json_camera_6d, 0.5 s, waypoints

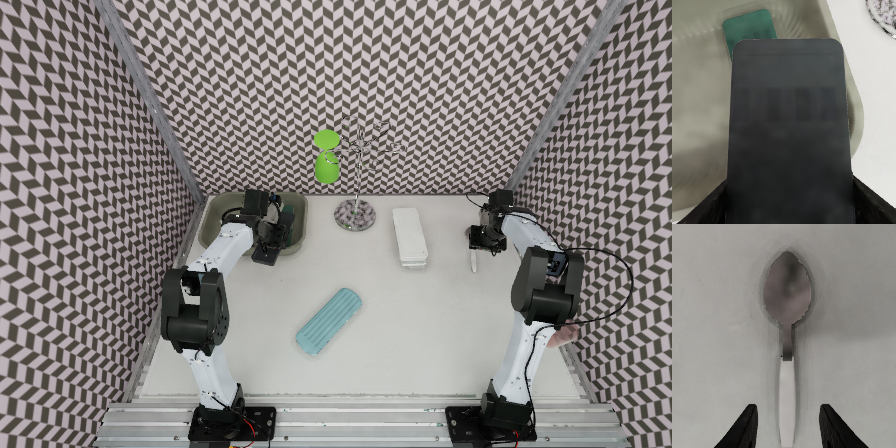R 456 71 1025, 7 36 93, 98 14 -13, 43. L -187 37 979, 13 12 98, 97 20 -15, 72. Camera 897, 0 -63 -77
{"right": {"position": [0.456, 0.071, 1.025], "rotation": [0.173, -0.924, 0.342, 0.982, 0.137, -0.128], "gripper": 0.043}, "left": {"position": [-0.187, 0.037, 0.979], "rotation": [0.211, -0.973, 0.095, 0.969, 0.195, -0.152], "gripper": 0.072}}

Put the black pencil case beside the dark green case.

{"right": {"position": [0.456, 0.070, 1.025], "rotation": [0.173, -0.924, 0.342, 0.982, 0.136, -0.129], "gripper": 0.042}, "left": {"position": [-0.261, -0.048, 1.048], "rotation": [0.015, -0.994, 0.104, 1.000, 0.012, -0.029], "gripper": 0.031}}
